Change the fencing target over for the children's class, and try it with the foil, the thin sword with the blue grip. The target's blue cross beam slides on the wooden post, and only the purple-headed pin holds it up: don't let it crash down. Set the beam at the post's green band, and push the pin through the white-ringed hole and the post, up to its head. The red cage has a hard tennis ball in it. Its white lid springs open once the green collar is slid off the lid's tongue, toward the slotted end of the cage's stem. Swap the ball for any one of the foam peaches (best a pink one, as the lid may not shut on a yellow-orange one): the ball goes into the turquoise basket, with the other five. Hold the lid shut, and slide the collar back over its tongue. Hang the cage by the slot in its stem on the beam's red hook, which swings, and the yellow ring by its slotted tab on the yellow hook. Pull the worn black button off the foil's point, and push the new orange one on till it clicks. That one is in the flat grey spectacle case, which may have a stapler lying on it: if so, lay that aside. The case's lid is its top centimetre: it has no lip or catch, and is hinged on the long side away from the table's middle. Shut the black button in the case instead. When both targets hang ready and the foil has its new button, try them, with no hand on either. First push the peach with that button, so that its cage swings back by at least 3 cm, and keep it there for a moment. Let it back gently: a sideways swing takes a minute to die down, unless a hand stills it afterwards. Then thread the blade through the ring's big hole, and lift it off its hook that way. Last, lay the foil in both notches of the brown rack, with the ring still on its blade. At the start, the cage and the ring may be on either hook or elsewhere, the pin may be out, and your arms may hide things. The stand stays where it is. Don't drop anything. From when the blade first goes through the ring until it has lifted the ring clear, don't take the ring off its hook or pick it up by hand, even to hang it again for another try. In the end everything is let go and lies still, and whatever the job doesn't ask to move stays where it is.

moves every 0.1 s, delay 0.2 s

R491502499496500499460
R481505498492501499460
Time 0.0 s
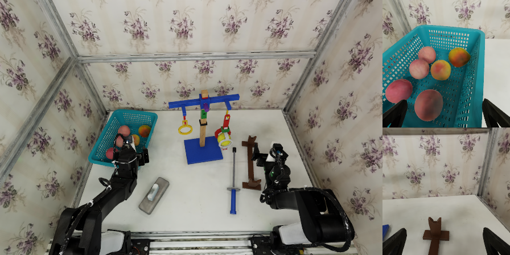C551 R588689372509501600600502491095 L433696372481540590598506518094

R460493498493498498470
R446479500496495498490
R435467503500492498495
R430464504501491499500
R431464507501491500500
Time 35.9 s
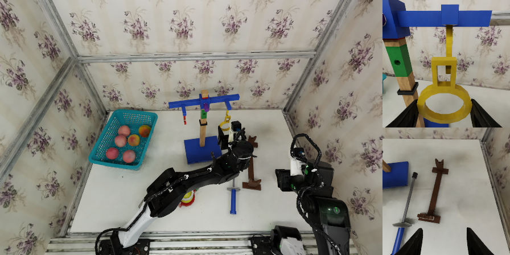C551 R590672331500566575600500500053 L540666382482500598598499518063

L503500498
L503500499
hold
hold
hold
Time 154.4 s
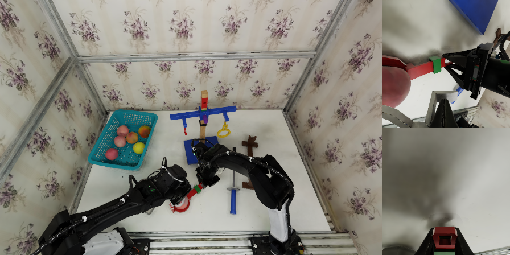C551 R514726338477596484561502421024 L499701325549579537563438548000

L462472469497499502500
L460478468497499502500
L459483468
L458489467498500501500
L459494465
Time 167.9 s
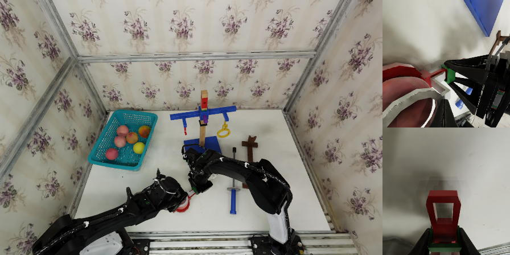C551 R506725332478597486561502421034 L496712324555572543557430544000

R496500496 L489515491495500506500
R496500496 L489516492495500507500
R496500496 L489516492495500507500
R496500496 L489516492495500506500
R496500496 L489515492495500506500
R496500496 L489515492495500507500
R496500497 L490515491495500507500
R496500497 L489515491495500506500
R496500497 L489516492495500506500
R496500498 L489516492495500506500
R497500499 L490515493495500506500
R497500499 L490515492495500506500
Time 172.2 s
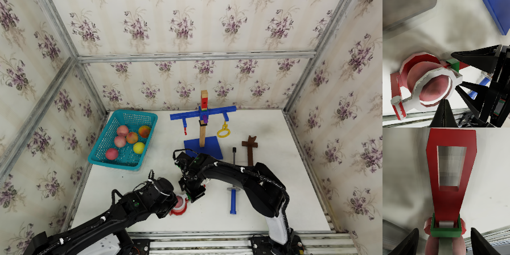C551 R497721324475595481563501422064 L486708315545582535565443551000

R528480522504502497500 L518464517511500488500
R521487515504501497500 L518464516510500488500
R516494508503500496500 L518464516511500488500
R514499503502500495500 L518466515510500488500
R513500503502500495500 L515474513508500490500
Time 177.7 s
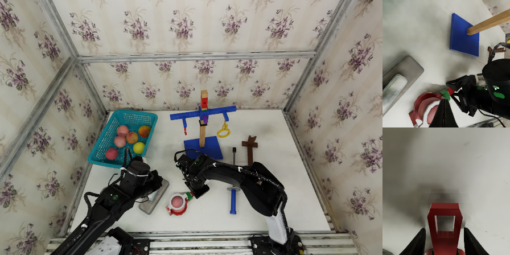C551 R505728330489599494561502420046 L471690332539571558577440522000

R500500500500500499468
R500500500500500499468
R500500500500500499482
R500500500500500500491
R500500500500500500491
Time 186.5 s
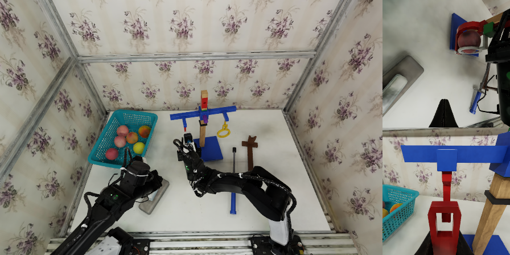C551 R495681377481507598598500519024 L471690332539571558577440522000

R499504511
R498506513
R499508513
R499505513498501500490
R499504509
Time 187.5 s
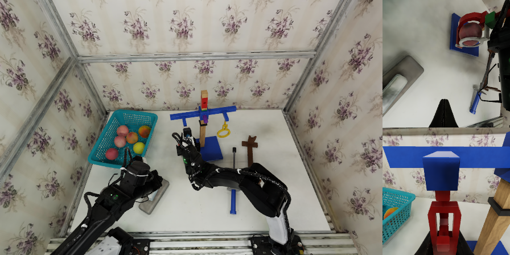C551 R495681384483508598599501517024 L471690332539571558577440522000

R499504500
R499504500
R499503500
R500502500
hold
hold
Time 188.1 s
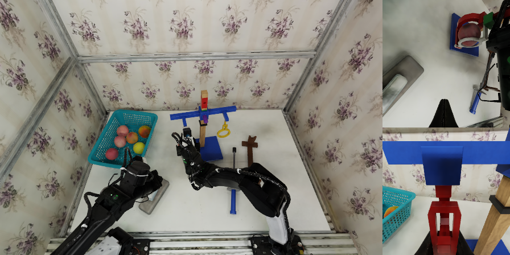C551 R494682384483509598598501517024 L471690332539571558577440522000

hold
R500500500502500502490
R500501500504500503490
R500505500504500503490
R501510498
R503514496501500500490
R504517495
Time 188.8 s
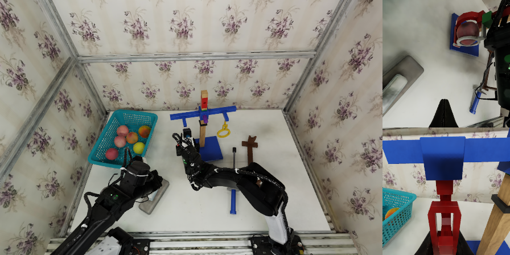C551 R494682384482507598598503517024 L471690332539571558577440522000

R503516495499500497490
R503512496
R503509497
R503508497
R503508497
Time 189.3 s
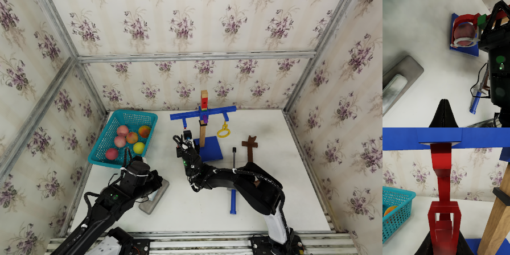C551 R494685384482507598598503517024 L471690332539571558577440522000

R503508496
R503508497
R503507497
R503506498
R502504499
R502504500
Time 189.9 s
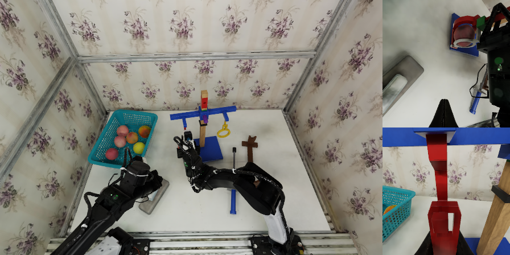C551 R494686383482506598598503517024 L471690332539571558577440522000

R501504500
R501504500
R501504500
R501504500
R501504500
R501504500
R501504500
R501503500
R501504500
R501503500
R501503500
R501504500
R501503500
R501503500
R501503500
R500503499
R501503499499501499523 L498507493496508505540
R502502500499501499523 L496513487492515511540
R506499487500502500516 L492518484488522517538
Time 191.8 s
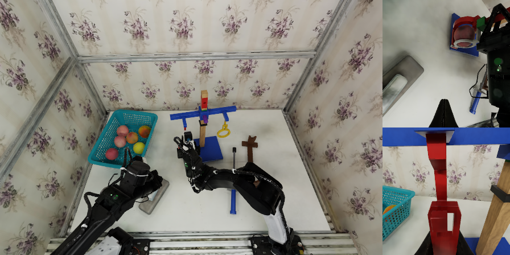C551 R495686383483506598599502517027 L471690332539571558577440522007

R507492474 L490521482485527520513
R507494464499500500500 L487522482484529523507
R505487461498499502500 L485523482483531525500
R514487463491502505500 L484521482483531525500
R526496464483504507500 L482520484483531525500
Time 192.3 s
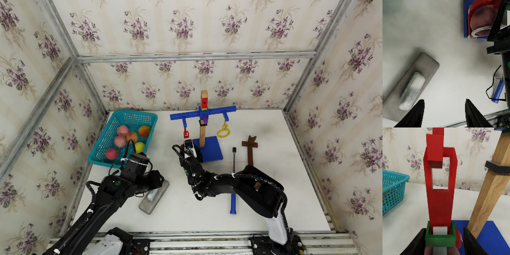C551 R498694375486514598599494515045 L466695330532586540591461511051

R541505458473507507500 L481521485483530525500
R550513450466509506500 L480520486483529525500
R557521441460509504500 L482519488485526523500
R560530433455508501500 L484518489486524521500
R565538428451508497500 L488516489488519516500
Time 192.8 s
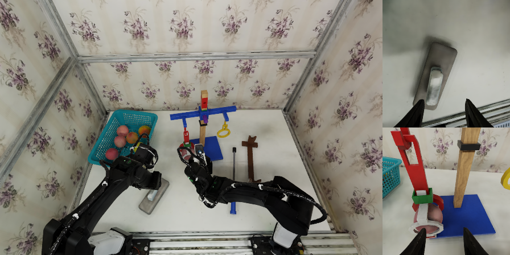C551 R510694360491537592600501509045 L461701329516598515598487483051

R567540424449508496500 L492514490490515512500
R565535426451509497500 L496509490492510508500
R561529429454510500500 L498505490494506505500
R552526440461509502500 L499502490495504503500
R542523450467508504500 L498502490495503502500
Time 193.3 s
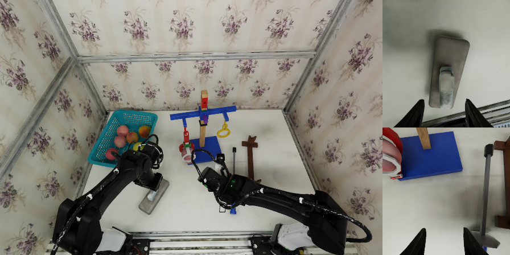C551 R533704337501579561600500499045 L459706330503600505594499467051

R530521466478507504500 L498502490495502502500
R520518480487505504500 L498502490495502502500
R508510489493503504500 L498502490495502502500
R500502495497501505500 L498502491496502502500
R493495498499500506500 L499502493497502502500
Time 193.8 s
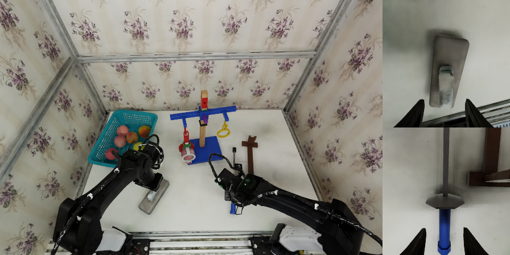C551 R550714324508594533599496488045 L459706329503600504594499465051

R493495499500500505500 L500501496
R494495499500500505500 L500501498
R494494499500500505500
R494495500500500505500
R496496500500500503500
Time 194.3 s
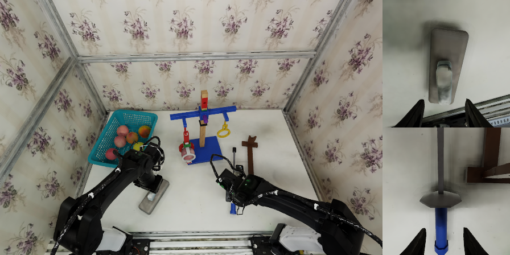C551 R550715323507595531599497487045 L459706327501600501593499463051

R497498501
R498498501
R499498502
R499498502
R499498502
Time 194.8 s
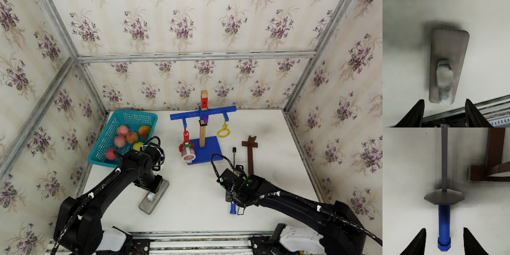C551 R549714322504595530599500487045 L458706327501600501593500463051

R499498501
R499498501
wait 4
L502508504502499498500
L503517507504499497500
L502525505504499498500
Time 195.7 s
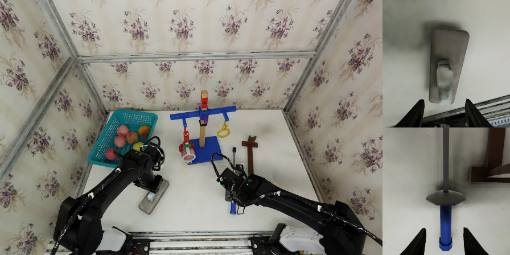C551 R549713323503595531599501487045 L458706327501600501593500463051

L500531499
L498529494499499500500
L497526492497499501500
L497519493497499501500
L498513494
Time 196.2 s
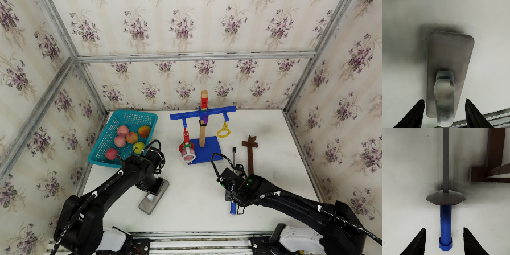C551 R549713323503595531599501487045 L459714328502600504593500463051

L498509495
L498507495
L498507495
L497507494
L498506495
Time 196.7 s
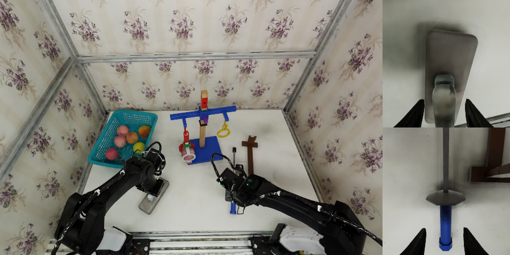C551 R549713323503595531599501487045 L459716328502600503593500463051

L498504496
L499502499
hold
hold
hold
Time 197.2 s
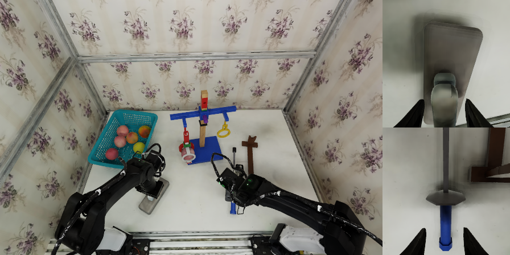C551 R549713323503595531599501487045 L458718326501600502593500464051

L500500499499500500464
L500500499499500500464
L500500500500500500480
L500500500500500499493
L500500500500500499493
L501500499500500500493
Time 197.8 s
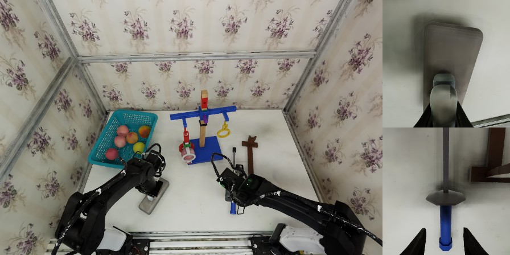C551 R549713323503595531599501487045 L458718326501600501593500464022

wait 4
L496487493496501501490
L493473485493502502490
L477465486495499502504
L463460491500496500500
L441469494504491499500
L429479495505490499500
L422492494505489501500
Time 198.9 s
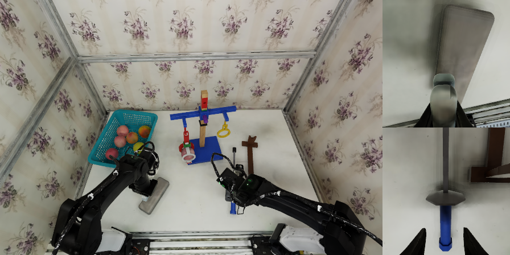C551 R549713323503595531599501487045 L450711324500600498595499470022

L420502492503490502500
L419509491503490503500
L417511496505490504500
L421519497505490505500
L426525497504490505500
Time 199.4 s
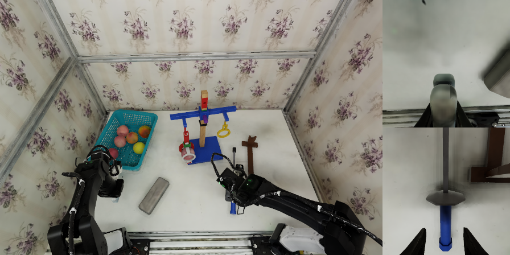C551 R549713323503595531599501487045 L417709321500600503600500499022

L447528499503494504500
L463527501502497503500
L480523503502500503500
L489519503501501502500
L495516500500501501490
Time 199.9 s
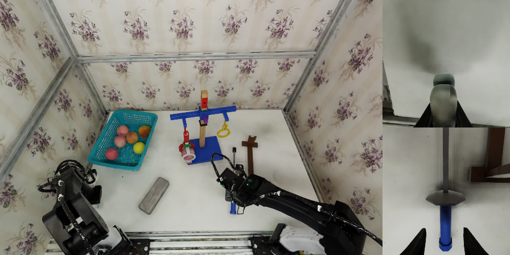C551 R549713323503595531599501487045 L396720317499600502599501517022

L499516498499502500504
L499511498
L498505499
L495500502
L495499502
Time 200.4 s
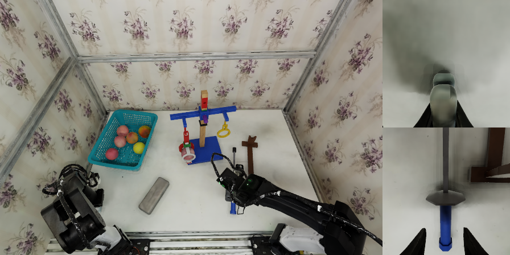C551 R549713323503595531599501487045 L396727316500600501599500516022

L496499501
L496499501
L497499500
L497499501
L498499501
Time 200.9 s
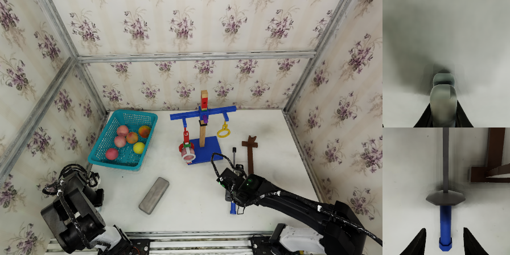C551 R549713323503595531599501487045 L396727316500600501599500515022

L498499501
L498499501
L499499501
L499499502
L499499502
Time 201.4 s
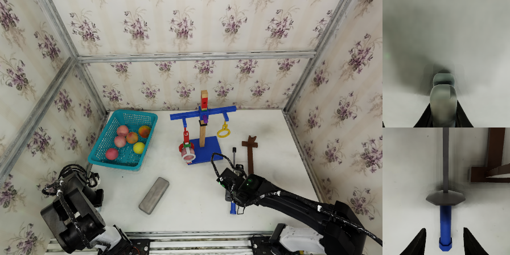C551 R549713323503595531599501487045 L395727316500600501599500515022

hold
L499499502
L499499501
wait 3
L503499497499500499531
L507500494497500497531
L509486491496500496519
L512472488495500495500
L508463494498500497500
L506460499501500499500
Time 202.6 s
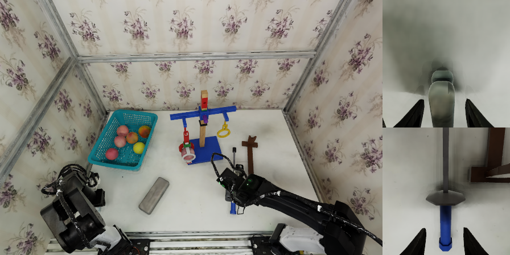C551 R549713323503595531599501487045 L396727316500600500599499515052

L521471501507505498528
L537482502511510496528
L560488498514516493516
L576492496516521491500
L582493496518522491500
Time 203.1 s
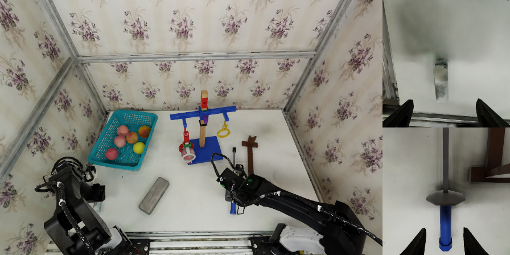C551 R549713323503595531599501487045 L398713318499600508599501511079

L582493497519522492500
L580494500520521493500
L577495502520519494500
L571498502518517493500
L563500505518514493500
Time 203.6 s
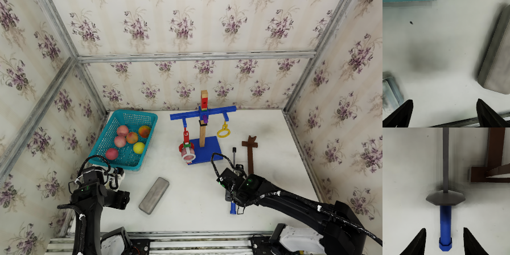C551 R549713323503595531599501487045 L428708318508594532597499476080

L546509500511511494500
L534518495506509496500
L516515498503503498500
L506508501503500499500
L501502505503498499500
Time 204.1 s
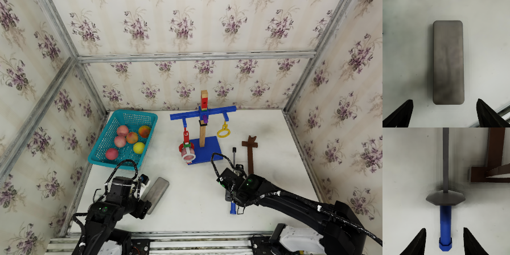C551 R549713323503595531599501487045 L451710315525587542587499451080

L500502505503498499500
L500502504502498499500
L500503503
L500503502
L500502501
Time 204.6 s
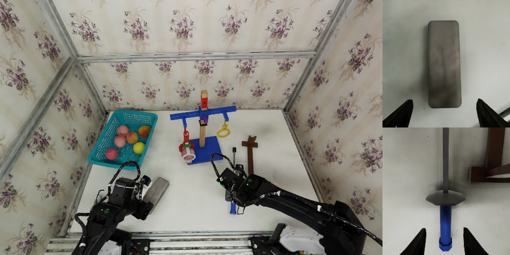C551 R549713323503595531599501487045 L452711315525587543587499451080

hold
hold
hold
hold
hold
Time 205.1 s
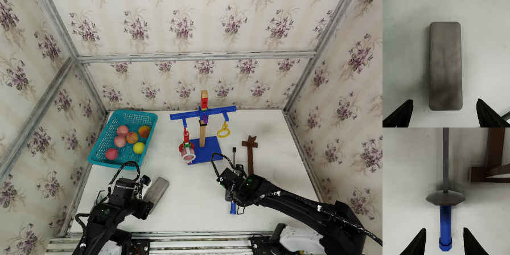C551 R549713323503595531599501487045 L452711316525586544588499452080

L503506508503500499500
L506512517506500498500
L506519515505500499500
L506521512503500499500
L504519505500500500500
L501519499498500501500
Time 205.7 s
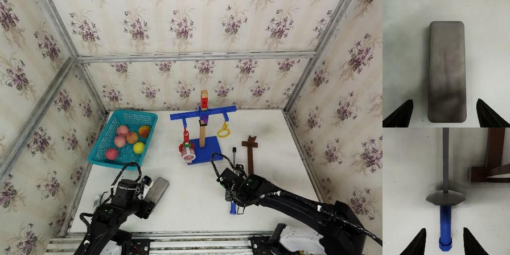C551 R549713323503595531599501487045 L453717318525585546588500452080

L501511499
L501506499
hold
hold
hold
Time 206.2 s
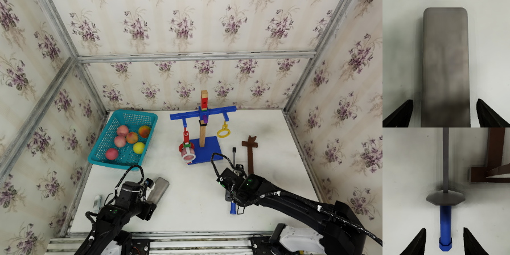C551 R549713323503595531599501487045 L453722318525586545588500452080

hold
hold
L500501499499501500477
L500501500500500500477
L500500500500500500487
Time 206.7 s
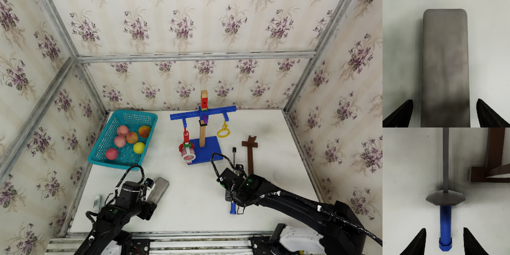C551 R549713323503595531599501487045 L453722318525586545588500452075

hold
hold
hold
L500500500500500500507
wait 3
L508497496496506490500
L516493491492511481500
L515490492489511475500
L515487491488511473500
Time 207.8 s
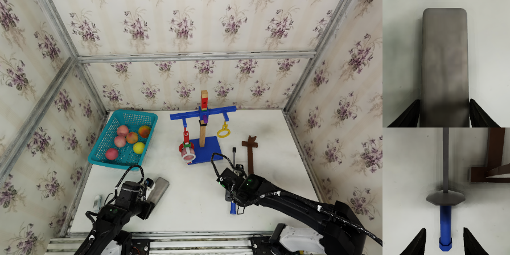C551 R549713323503595531599501487045 L453722318527586544588497452061

L513486491487509472500
L511485491487508472500
L510485491487507471500
L509484492488506471500
L508484493488506472500
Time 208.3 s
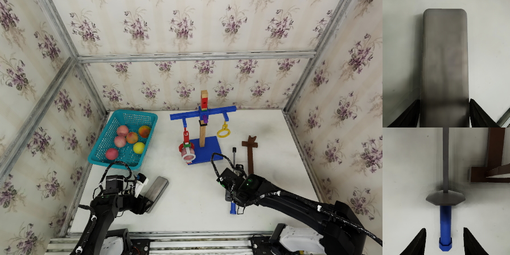C551 R549713323503595531599501487045 L452721319550581531583467455061

L508484492488505472500
L506484492488504472500
L504484493487502472500
L502487496489501476500
L500490499490500481500
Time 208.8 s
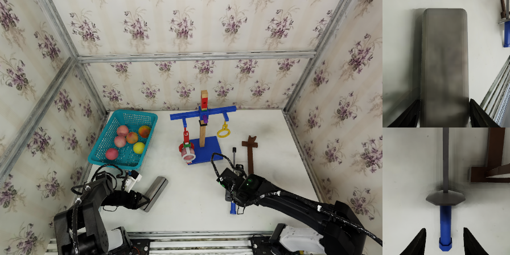C551 R549713323503595531599501487045 L450720320572567518568437462061

L502490499494500487500
L504489498496500491500
L505489497498500493500
L505489497498500494500
L504489497498499494500
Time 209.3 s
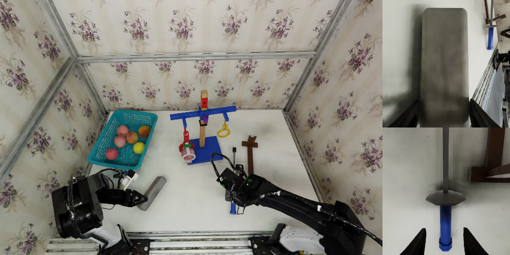C551 R549713323503595531599501487045 L448720321581558512558425468061

L504489497497499494500
L504489498497499494500
L504491499498499495500
L503493500499499496500
L502496500
